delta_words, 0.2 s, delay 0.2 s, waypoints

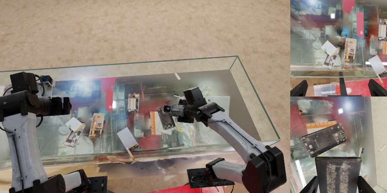R 161 776 407, -26 85 46, 13 -44 89, 60. L -365 613 341, -3 89 45, 100 -1 9, 95. Camera 923, -1 84 54, 100 2 0

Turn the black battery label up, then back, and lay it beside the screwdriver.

R right 31 down 115 near 75 tipnear 26 ccw 9 tipright 14 close 6
